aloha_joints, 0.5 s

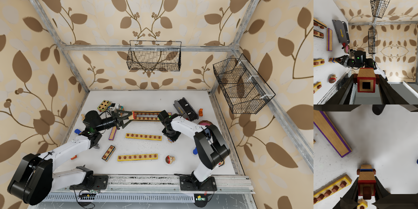R joints 33 96 60 -51 10 70, 264 -171 58, 13 -11 -99, -61 -79 1, 31. L joints -19 71 31 40 50 -89, 283 72 273, 37 -93 -1, -2 -1 100, 53. Camera -112 -76 867, 63 1 -78, 1 -100 0
[-0.336, 1.231, 0.543, 0.690, 0.871, -1.548, 0.56, 0.573, 1.672, 1.046, -0.886, 0.174, 1.216, 0.33]

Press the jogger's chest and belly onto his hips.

[-0.336, 1.231, 0.543, 0.690, 0.871, -1.548, 0.30, 0.575, 1.719, 1.003, -0.878, 0.147, 1.219, 0.06]
